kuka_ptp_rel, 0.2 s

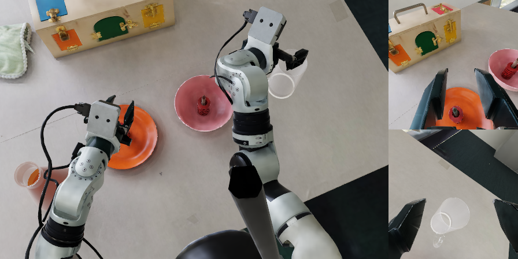R joints -84 -3 -34 30 1 70 -73, 402 -267 197, 32 -81 -48, -80 -51 32, 82. L joints -53 47 -22 -10 -59 49 4, 401 71 165, 78 -52 -35, -58 -81 -8, 34. Camera 82 30 925, 28 -10 -96, -32 -95 0

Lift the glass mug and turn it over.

R: PTP_REL {A1 -6.16, A2 -3.36, A3 -14.45, A4 1.56, A5 3.49, A6 1.07, A7 -4.11}
R: GRIP(82.3)
L: PTP_REL {A1 0.67, A2 -3.22, A3 5.28, A4 4.20, A5 -8.50, A6 2.44, A7 2.50}
L: GRIP(33.8)
